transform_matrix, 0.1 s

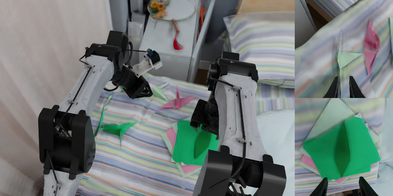R 430 -165 80, 0 0 -100, -26 -96 0, 53. L 569 24 29, 20 -57 -79, -76 -60 24, 20. Camera 103 -55 701, 55 9 -83, 17 -99 0
right matrix: 0.964 -0.264 -0.004 0.430 -0.264 -0.965 0.002 -0.165 -0.005 -0.001 -1.000 0.080; gripper: 0.053
left matrix: 0.618 -0.760 0.201 0.569 -0.555 -0.603 -0.573 0.024 0.557 0.242 -0.795 0.029; gripper: 0.020

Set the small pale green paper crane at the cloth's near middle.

right matrix: 0.964 -0.264 -0.003 0.430 -0.264 -0.964 0.002 -0.165 -0.004 -0.001 -1.000 0.080; gripper: 0.054
left matrix: 0.637 -0.745 0.200 0.570 -0.552 -0.621 -0.556 0.027 0.539 0.244 -0.806 0.019; gripper: 0.021
